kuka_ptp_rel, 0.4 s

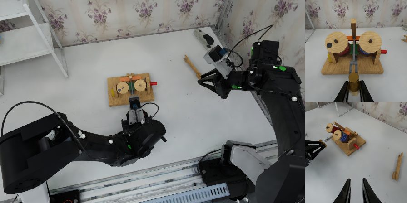R joints -21 55 47 -50 -51 -50, 247 -258 209, 60 60 -53, 70 -71 -1, 20. L joints -73 110 47 27 -66 -34, 258 -24 89, 97 -5 -24, -5 -100 -1, 18. Camera -115 -8 712, 52 -12 -84, -21 -98 0

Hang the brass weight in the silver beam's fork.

R: GRIP(18.6)
L: PTP_REL {A1 0.85, A2 0.27, A3 -0.46, A4 2.97, A5 0.92, A6 2.78}
L: GRIP(0.0)
